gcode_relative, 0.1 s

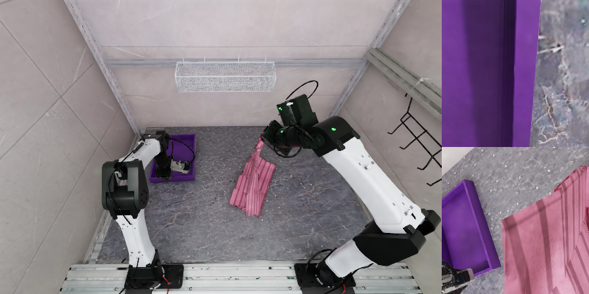R 363 -88 340, 60 31 -74, -30 -76 -57, 11. L 395 317 53, 1 1 -100, -100 -5 -1, 45. Camera -51 68 801, 64 0 -77, -1 -100 0

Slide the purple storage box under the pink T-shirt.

T1 G91 G1 X1.9 Y-4.2 Z13.6 A1.7 B-2.6 C-2.5 S0.0
T2 G91 G1 X0.3 Y-0.1 Z-2.5 A0.0 B0.0 C0.0 S44.3
